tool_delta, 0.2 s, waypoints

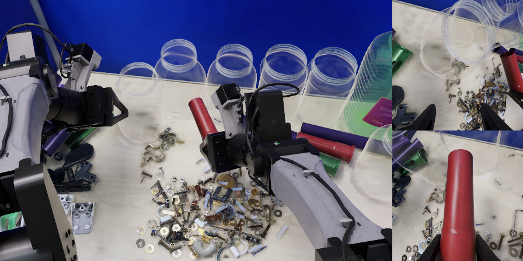R 33 694 403, -47 72 50, 87 29 40, 40. L -161 646 444, 49 78 39, 87 -46 -18, 56. Camera 811, 0 85 53, 100 0 0

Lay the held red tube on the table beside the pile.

R504483479507510508460 L496546492480510489501
